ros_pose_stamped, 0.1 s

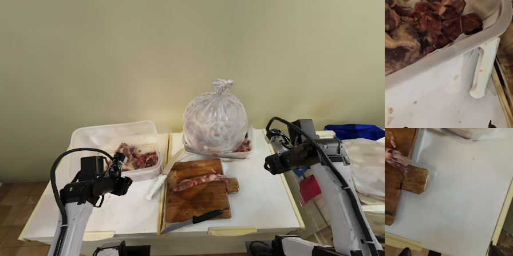R 253 -290 293, 39 12 -91, 31 -95 1, 59. L 250 301 215, 55 -15 -82, -29 -96 -2, 59. Camera -89 6 886, 68 0 -74, -3 -100 -3
right_pose: {position: {x: 0.2525, y: -0.2902, z: 0.2930}, orientation: {x: -0.965, y: -0.154, z: -0.208, w: 0.030}}
right_gripper: {position: 0.0588}
left_pose: {position: {x: 0.2504, y: 0.3008, z: 0.2148}, orientation: {x: 0.944, y: -0.144, z: 0.294, w: 0.036}}
left_gripper: {position: 0.0586}

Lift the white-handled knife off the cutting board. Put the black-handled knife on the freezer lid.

right_pose: {position: {x: 0.2369, y: -0.2647, z: 0.2829}, orientation: {x: -0.955, y: -0.222, z: -0.191, w: 0.046}}
right_gripper: {position: 0.0582}
left_pose: {position: {x: 0.2417, y: 0.2752, z: 0.1843}, orientation: {x: 0.924, y: -0.207, z: 0.315, w: 0.068}}
left_gripper: {position: 0.0578}
